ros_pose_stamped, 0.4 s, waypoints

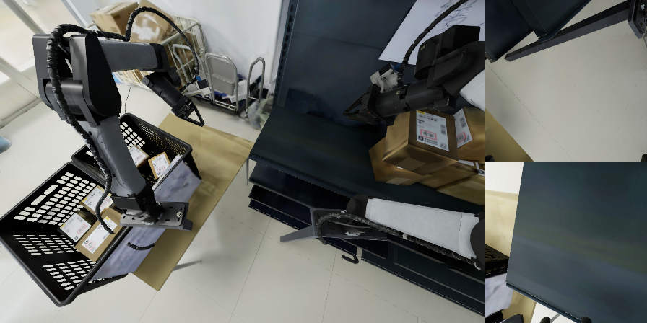R 277 -289 203, 47 35 -81, -14 -88 -46, 19. L 292 175 139, -36 -70 -62, -67 -28 69, 90. Camera -84 -4 552, 48 5 -88, 5 -100 -3
right_pose: {position: {x: 0.2768, y: -0.2894, z: 0.2027}, orientation: {x: -0.944, y: 0.124, z: -0.220, w: 0.213}}
right_gripper: {position: 0.0194}
left_pose: {position: {x: 0.2924, y: 0.1752, z: 0.1386}, orientation: {x: 0.799, y: -0.417, z: 0.004, w: 0.434}}
left_gripper: {position: 0.0898}

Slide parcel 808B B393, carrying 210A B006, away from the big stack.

right_pose: {position: {x: 0.2305, y: -0.4177, z: 0.2223}, orientation: {x: -0.916, y: 0.142, z: -0.338, w: 0.165}}
right_gripper: {position: 0.0118}
left_pose: {position: {x: 0.3285, y: 0.0867, z: 0.1619}, orientation: {x: 0.782, y: -0.463, z: 0.089, w: 0.408}}
left_gripper: {position: 0.0896}
